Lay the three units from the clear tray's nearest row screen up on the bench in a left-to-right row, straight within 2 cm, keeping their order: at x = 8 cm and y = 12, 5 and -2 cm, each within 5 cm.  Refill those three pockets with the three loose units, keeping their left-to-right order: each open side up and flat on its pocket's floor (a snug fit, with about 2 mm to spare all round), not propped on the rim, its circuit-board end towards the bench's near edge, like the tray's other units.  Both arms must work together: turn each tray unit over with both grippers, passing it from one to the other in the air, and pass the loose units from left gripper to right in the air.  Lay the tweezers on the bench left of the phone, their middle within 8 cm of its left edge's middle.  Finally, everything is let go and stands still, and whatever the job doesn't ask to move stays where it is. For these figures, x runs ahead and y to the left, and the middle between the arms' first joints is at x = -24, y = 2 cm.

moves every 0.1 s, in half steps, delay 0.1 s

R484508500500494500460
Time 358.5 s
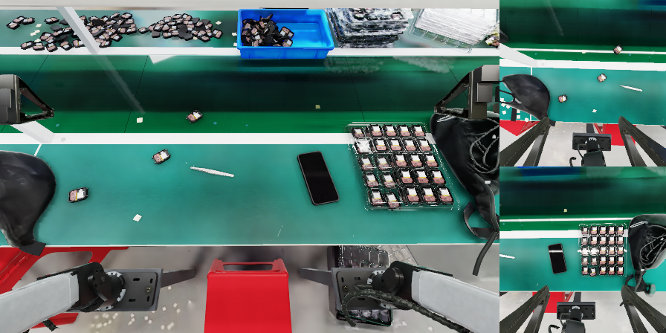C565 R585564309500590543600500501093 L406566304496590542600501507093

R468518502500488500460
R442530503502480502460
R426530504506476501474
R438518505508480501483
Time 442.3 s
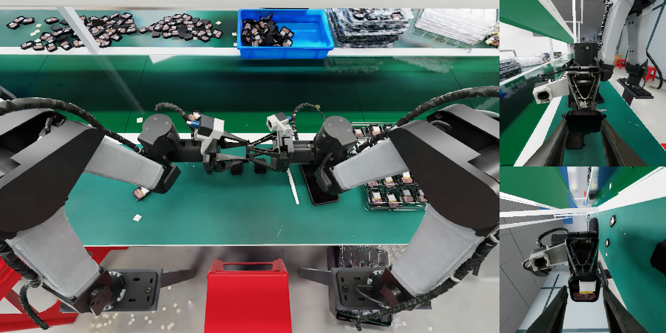C565 R497607312400501497501600497047 L499606311600501501501496400045

R534500500
R548500498
R552498494501506494500 L496502500501500506490
R547494489505510487500 L492506501499500512490
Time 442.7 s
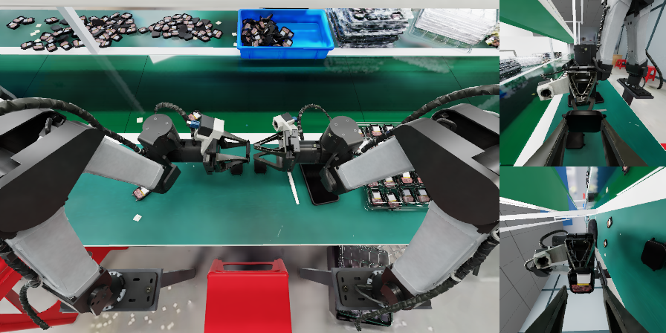C565 R501608313400502500502600495047 L499606311600501501501496400045

R550490482509518477500 L486510502501500522490
R559490485513526470500 L482508502503500530490
R567506488508530461500 L476518503505500540490
R572524492503530455500 L468534504500500548490
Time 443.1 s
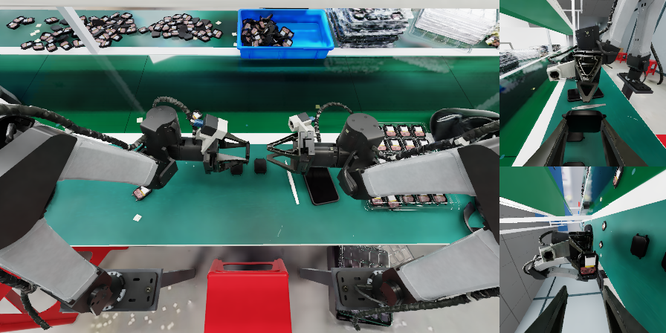C565 R510605311401511509510599499047 L499607311599511501501497400045

R571536488496526448500 L464552498494500555490
R572544482494522444500 L459560491491500559490
R572542478491514441500 L456562485491500561490
R572532480491508441500 L454556481491500559490
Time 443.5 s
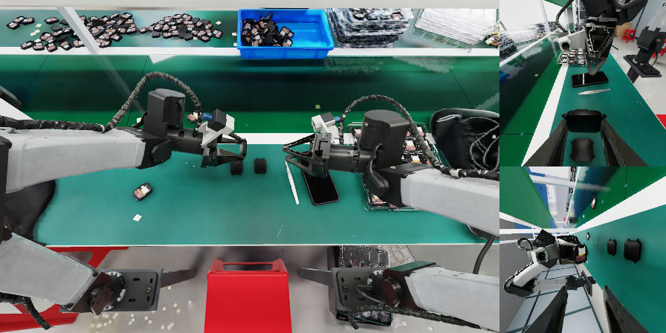C565 R520606311408531524532595497047 L496612314594535502503499400045

R572526478491500441500 L454548483493502559490
R573526469487494441500 L456540483495502559490
R572526463485488441500 L456536485496502557490
R572522460483482444500 L456540483494502557490
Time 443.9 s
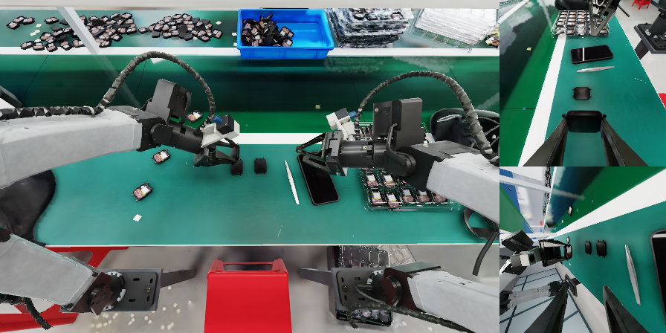C565 R530609312421556525556583493047 L490618315580560503504499400045

R572520458480476446500 L456542483492502557490
R571522456476472448500 L456542487492500557490
R565520452475470455500 L456546489493500559490
R561514451475468459500 L454552485491500559490
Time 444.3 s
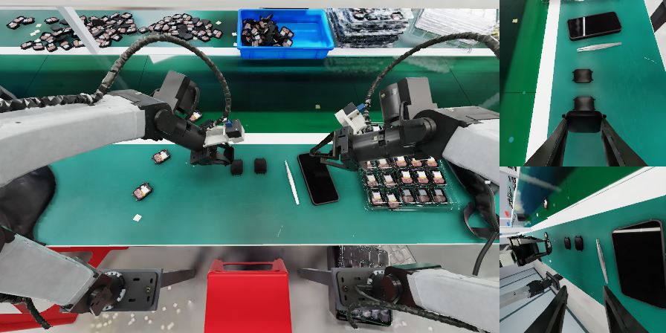C565 R540611311436575515575565494047 L486622315561579503503502400045

R551508454478472466500 L452550487491498559490
R544504459481476474500 L450548488491498559490
R528500463486482483500 L450544490491498557490
R517498470489488491500 L452538489492496553490
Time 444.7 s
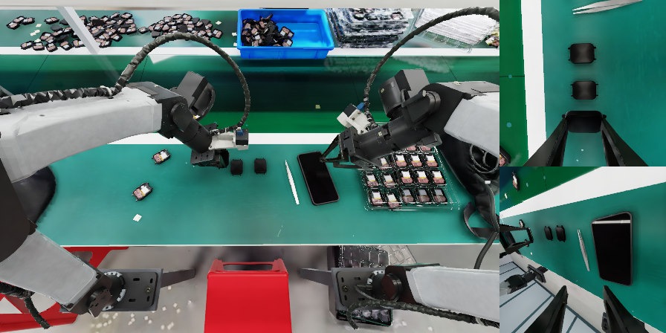C565 R546613308447585503585553498047 L482627315540592503503502400045

R509494477491492495500 L458532489491496543490
R506492483494496499500 L462526486492496537490
R504490485 L464524488492496533490
R503490488 L468522488492496533490
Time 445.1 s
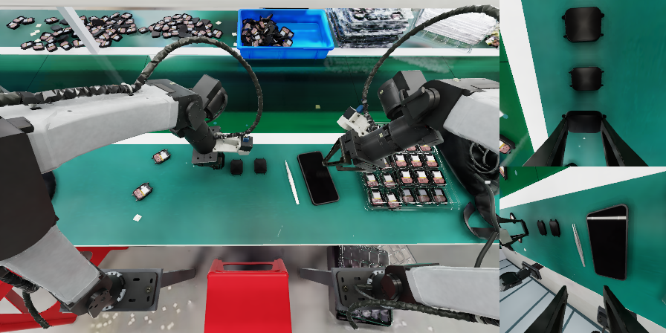C565 R548614306451587498587550500047 L477632316518598503501503400045

R503490490 L474518487491494527490
R501492494 L474518487493494525490
R500494496 L472518487493494525490
R498494498 L476514487492496521490
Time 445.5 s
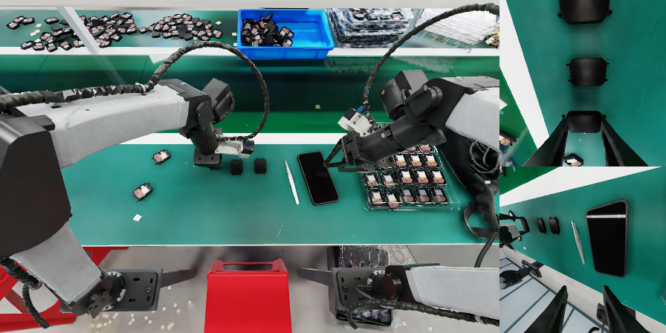C565 R548613305451587496587549500047 L475634317506600504501503400044

R498494500 L482512486492496515490
R498494502 L486508485491496509490
R498496502 L488506485491496507490
R498496502 L490506485493496505490
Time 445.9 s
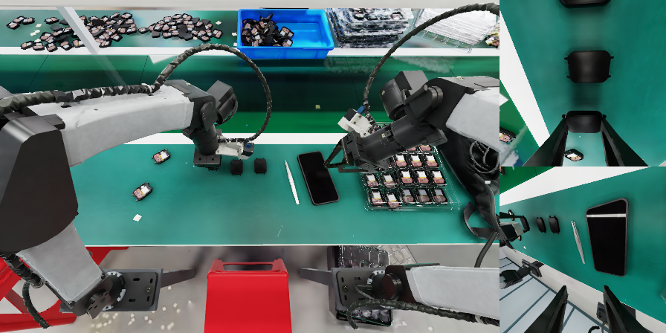C565 R548613304451587496587549499047 L474635317501600504501504400044

L490508485493496505490
L490508487492496503490
L493508489492498503490
L495506491
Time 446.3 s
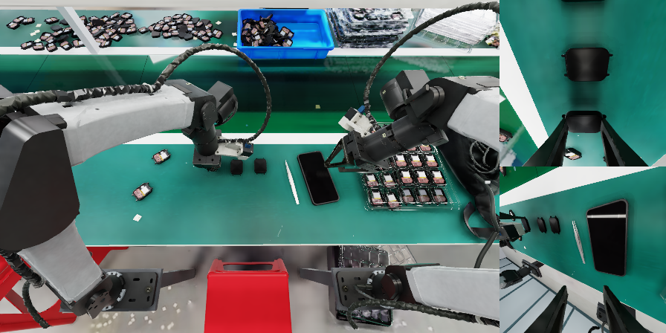C565 R548613304451587496587549500047 L473635316499600502503502400044

L499502494
hold
hold
hold
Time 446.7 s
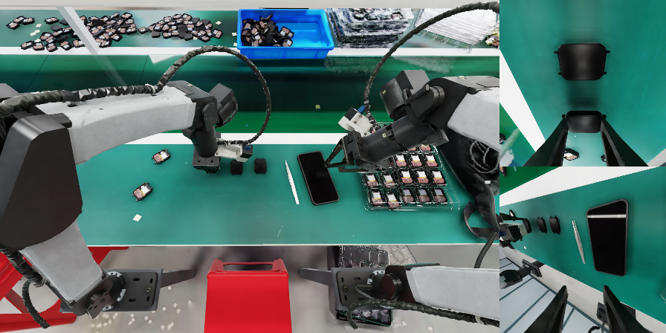C565 R548613304450587496587550500047 L472636315498600500503500400044

hold
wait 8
L500506504
L500512504
L500514504
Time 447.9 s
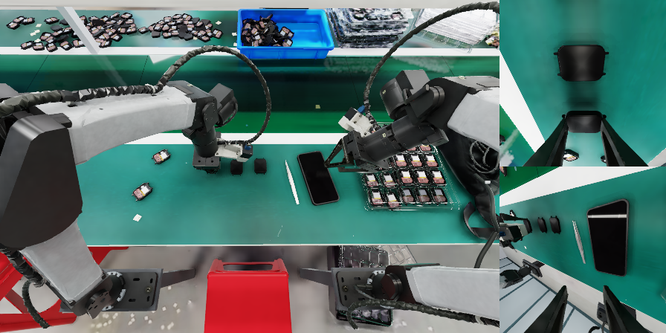C565 R548613304450587496587550500047 L472636315498600499503499400044

L500520502
L500526500
L498528496
L495530494
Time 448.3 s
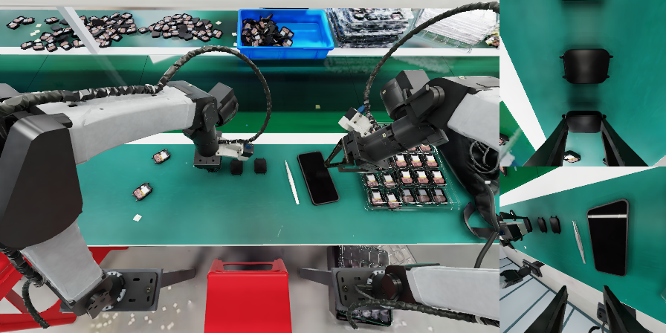C565 R548613304450587496587550500047 L473636316500600501503501400044

L495528493
L497524494
L495522493
L495520493
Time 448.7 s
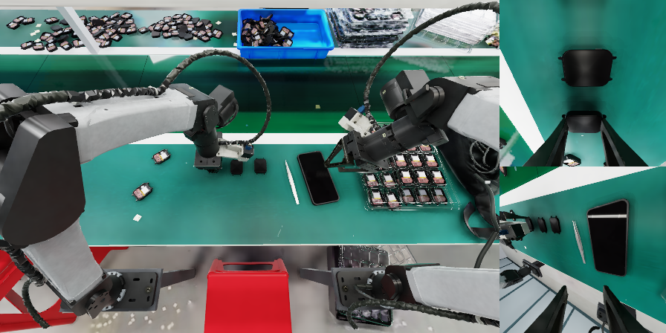C565 R548613304450587496587550500047 L473637316500600501503501400044

L495518493
L495518493
L495518493
L495516493
L495510494
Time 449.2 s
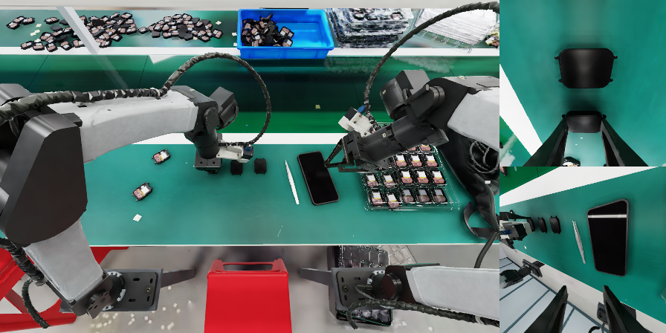C565 R548613304450587496587550500047 L473639316499600501503501400044

hold
hold
hold
L500500500502500500514
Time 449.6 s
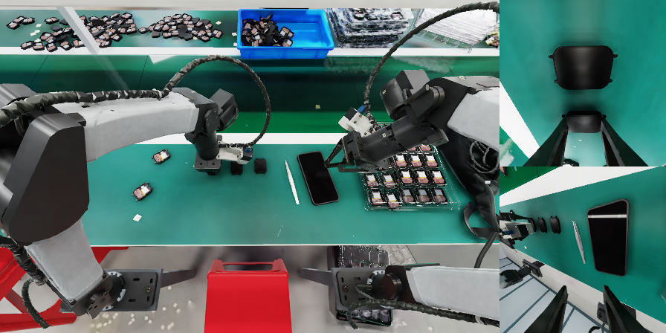C565 R548613304450587496587550500047 L473640315499600500503500400044

L500500500500500500514
L500496500500500500513
L500486502
L502478504
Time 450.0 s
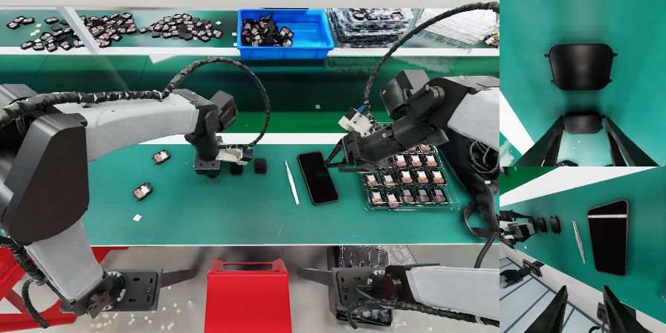C565 R548613304450587496587550500047 L472640314498600499503499400057

L502470504
L502458504
L505446506
L505434507
L505424506
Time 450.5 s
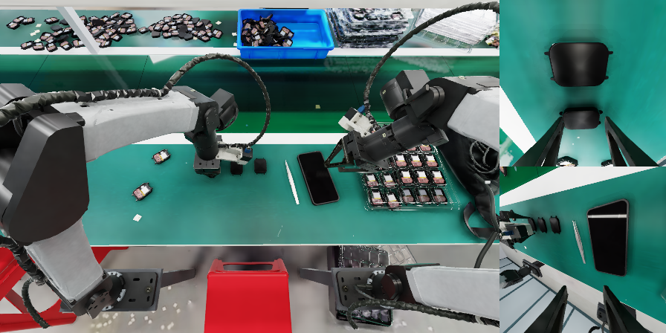C565 R548613304450587496587550500047 L472639314497600498503498400057

L488406499506498495500
L473392493507498493500
L450396486512488483500
L431412480515482472500
